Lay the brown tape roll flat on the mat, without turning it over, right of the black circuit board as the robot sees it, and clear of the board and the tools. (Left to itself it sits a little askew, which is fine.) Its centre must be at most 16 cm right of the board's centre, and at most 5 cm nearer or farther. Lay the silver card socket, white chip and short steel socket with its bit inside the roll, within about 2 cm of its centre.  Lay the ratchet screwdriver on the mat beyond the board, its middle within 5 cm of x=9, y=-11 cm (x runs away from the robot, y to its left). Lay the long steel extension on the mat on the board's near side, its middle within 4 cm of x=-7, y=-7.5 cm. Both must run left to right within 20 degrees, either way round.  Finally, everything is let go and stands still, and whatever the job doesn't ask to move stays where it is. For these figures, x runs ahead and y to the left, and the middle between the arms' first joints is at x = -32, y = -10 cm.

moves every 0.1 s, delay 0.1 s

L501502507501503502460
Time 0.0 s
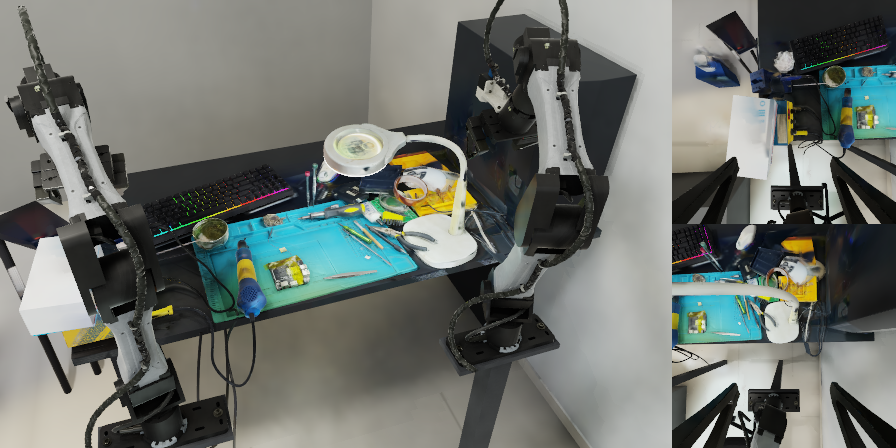C537 R571630487483587546595501533093 L396630450484587546595501532093

L501503515502505505460
L510512522501510504460
L517518526499513503472
L521523528498515502482
L524523528498516502495
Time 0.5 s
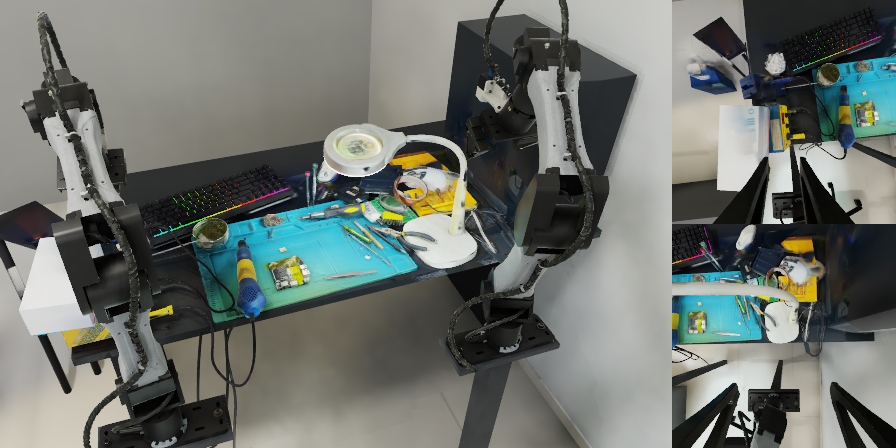C537 R571630487483587546595501533093 L402636457489588546598502519028

L526523527498517503500
L525519525499516503500
L526519524499517502500
L527520524499517501500
L528520523499517500500
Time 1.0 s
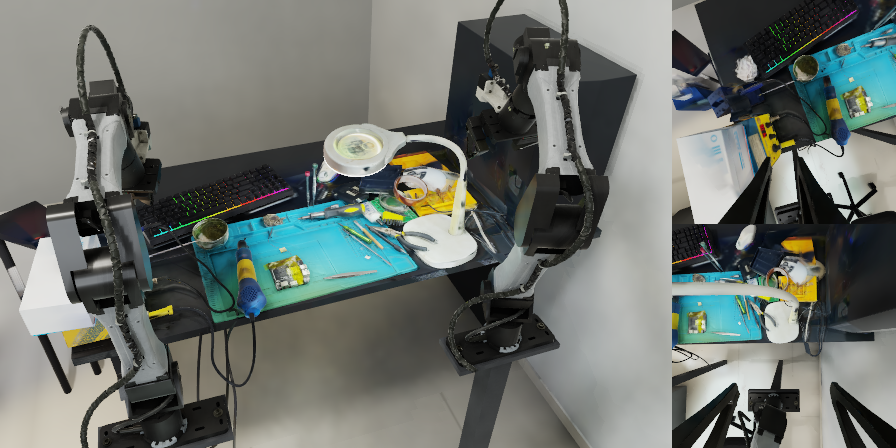C537 R571630487483587546595501533093 L412644465497590544600504499028

L529522524499518501500
L531522524499519501500
L529520522499517500500
L529521522499517500500
L530522522499518500500
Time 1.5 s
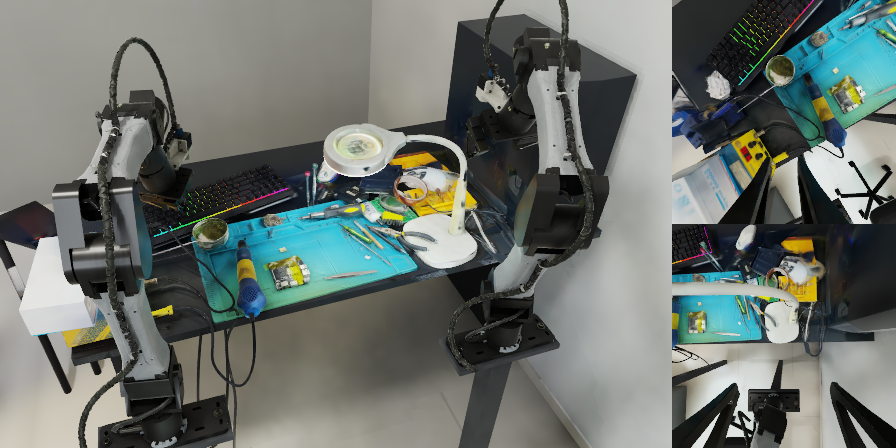C537 R571630487483587546595501533093 L423653473505591541597505478028

L529522520498518500500
L531520523499519500500
L532517525500519500500
L531511525501518500500
L532511526501519500500
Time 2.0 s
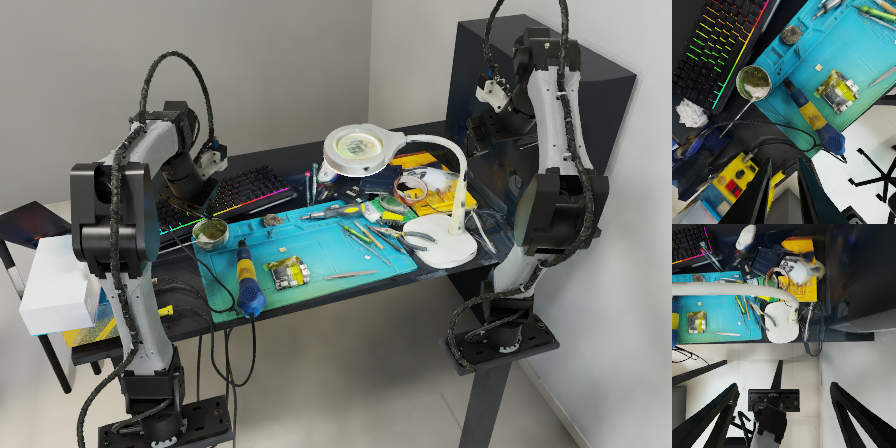C537 R571630487483587546595501533093 L435664481512593534589505455028

L532512526501519500500
L530514523500518499500
L531519519497519499500
L532522516495520500500
L529518513495518500500
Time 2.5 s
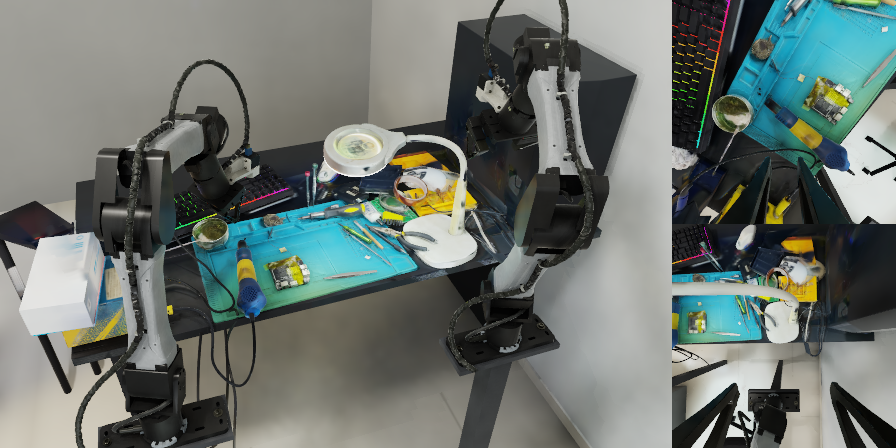C537 R571630487483587546595501533093 L444671489517594528579505438028

L530520512495519499500
L530521512494519499500
L527519512495518499500
L529522513496518499500
L528523513496517499500
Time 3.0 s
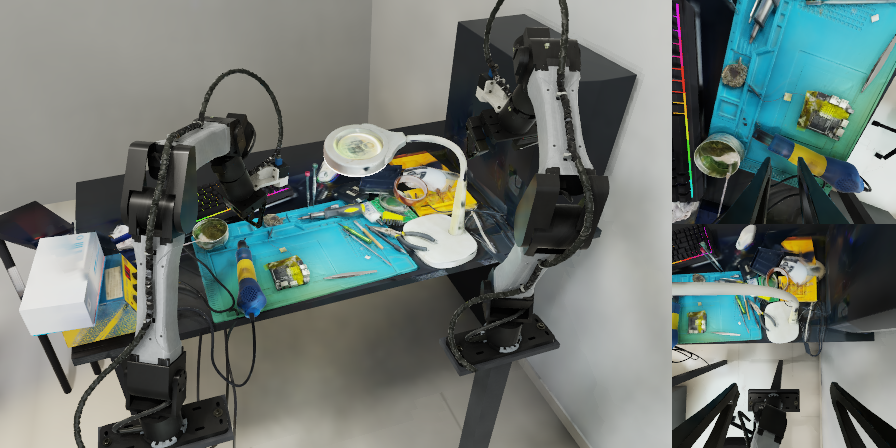C537 R571630487483587546595501533093 L455681497521596519562502422028

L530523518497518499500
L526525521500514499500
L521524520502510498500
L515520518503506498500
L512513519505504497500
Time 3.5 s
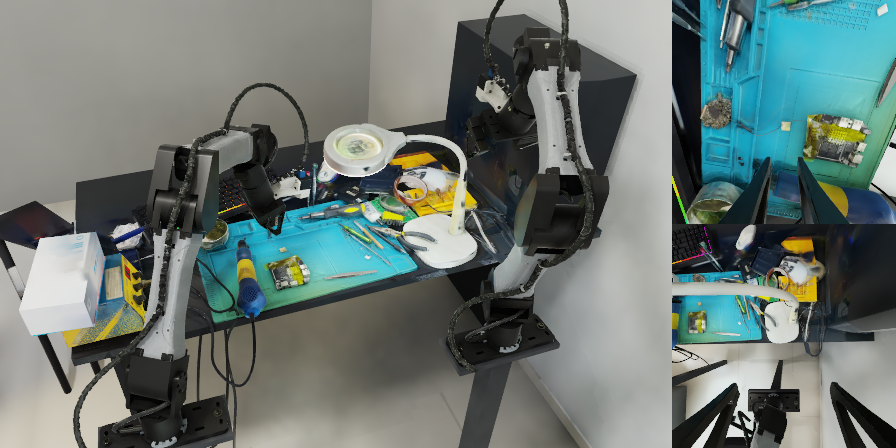C537 R571630487483587546595501533093 L463691505522596516550503414028

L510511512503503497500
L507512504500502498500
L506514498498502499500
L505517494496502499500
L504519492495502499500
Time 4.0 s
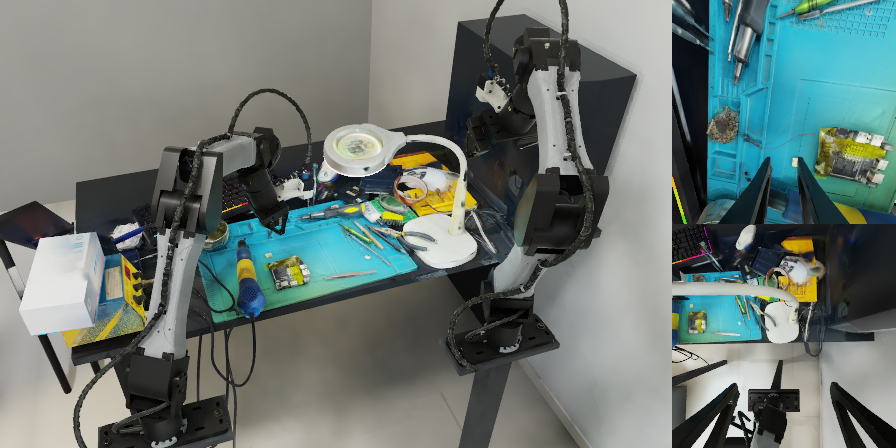C537 R571630487483587546595501533093 L464693509523595520550506413028

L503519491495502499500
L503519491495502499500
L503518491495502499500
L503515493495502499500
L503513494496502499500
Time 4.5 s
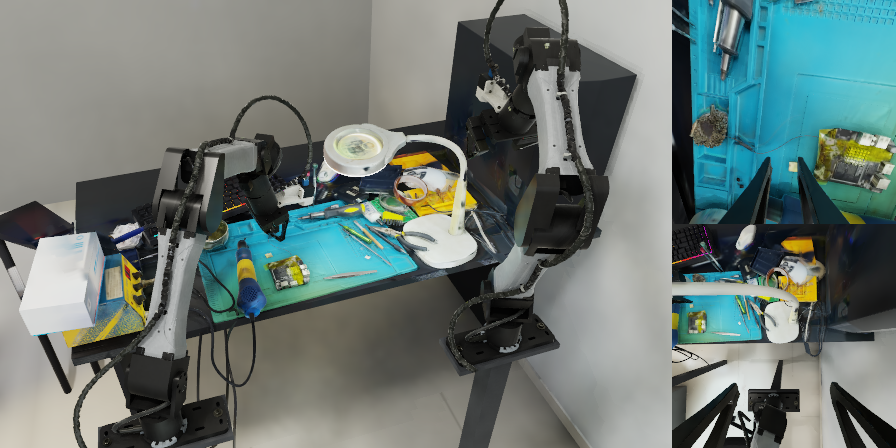C537 R571630487483587546595501533093 L464697508523596518549504413028

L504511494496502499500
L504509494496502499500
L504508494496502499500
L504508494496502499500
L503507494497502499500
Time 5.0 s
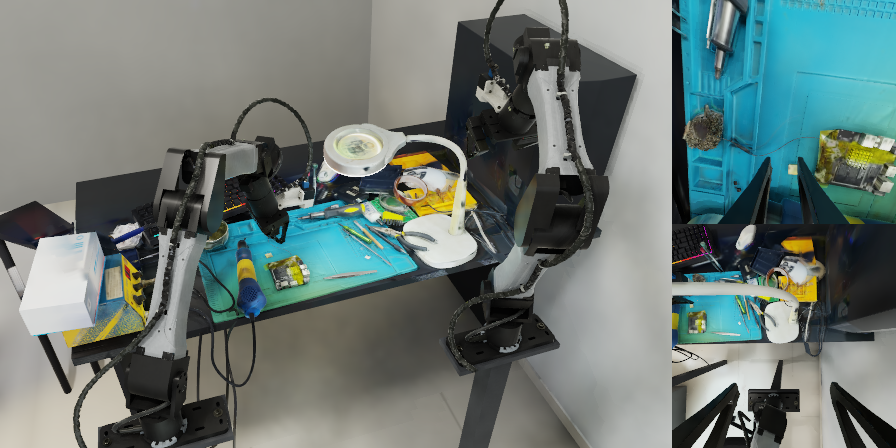C537 R571630487483587546595501533093 L464699507523596516549503413028

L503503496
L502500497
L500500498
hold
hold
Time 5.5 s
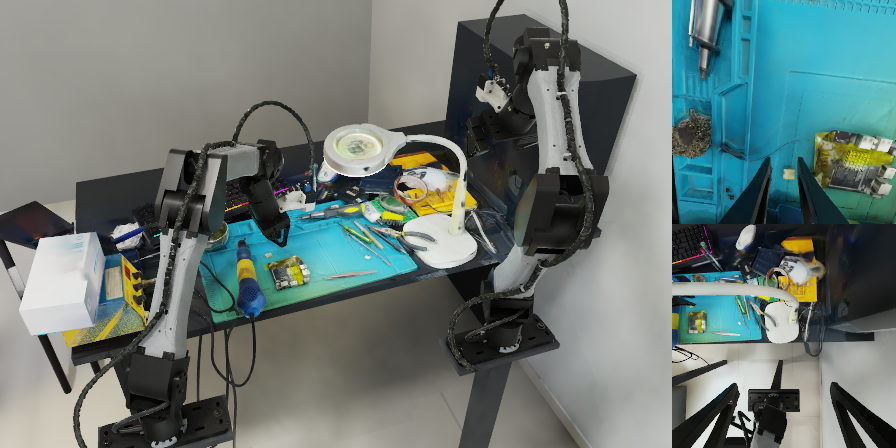C537 R571630487483587546595501533093 L465700506524596514548501412028

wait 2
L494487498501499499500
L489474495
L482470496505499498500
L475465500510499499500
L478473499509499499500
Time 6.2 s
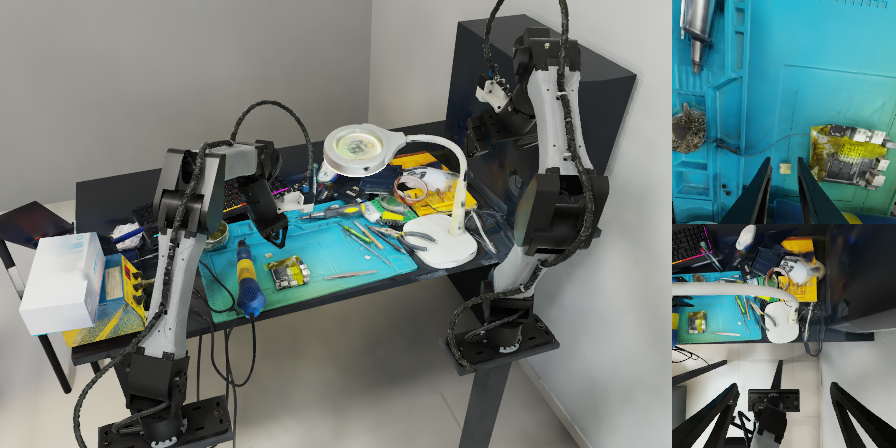C537 R571630487483587546595501533093 L463699504524596512547499412028

L487482501507500499500
L495493500504500500500
L497499498
L498498499502500500500
L498496500
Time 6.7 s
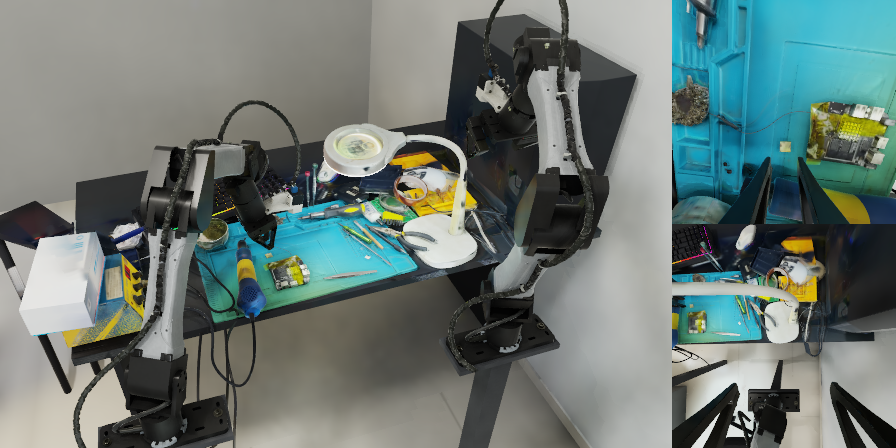C537 R571630487483587546595501533093 L458698501524596513548500412028

L498495501503500500500
L498497499
L498497499502500500500
L498495501
L498492503503500500500
